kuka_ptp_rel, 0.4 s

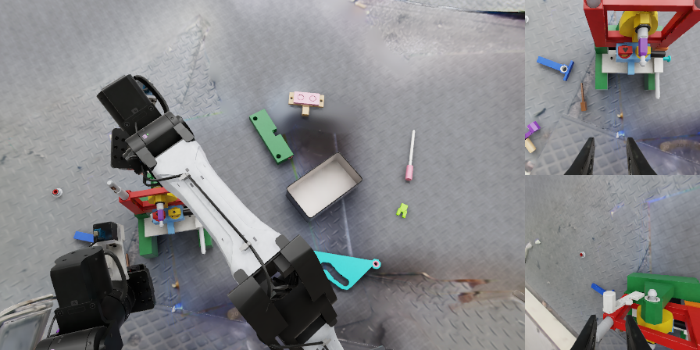R joints 23 127 117 -48 -13 39, 501 87 259, 40 41 -82, -11 -87 -48, 28. L joints -5 71 44 -35 2 2, 297 138 212, 48 -6 -87, -12 -99 0, 31. Camera 165 -64 875, 34 -10 -93, -29 -96 0

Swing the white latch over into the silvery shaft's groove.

R: PTP_REL {A1 0.17, A2 0.68, A3 0.40, A4 0.30, A5 0.10, A6 0.14}
R: GRIP(27.2)
L: PTP_REL {A1 0.00, A2 0.00, A3 0.00, A4 0.09, A5 0.00, A6 0.00}
L: GRIP(32.5)
